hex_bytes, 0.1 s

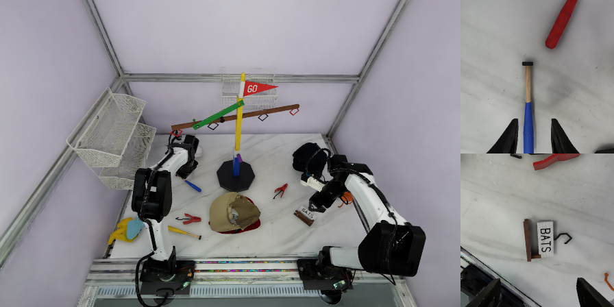R 366 751 357, -16 99 4, 73 10 68, 78. L -215 807 539, -24 94 23, 58 -5 81, 35. Camera 885, 1 77 64, 100 -1 0

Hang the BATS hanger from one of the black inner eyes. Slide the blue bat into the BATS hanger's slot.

7ED81F8217FF7ED7F0265800800800800800800A2A
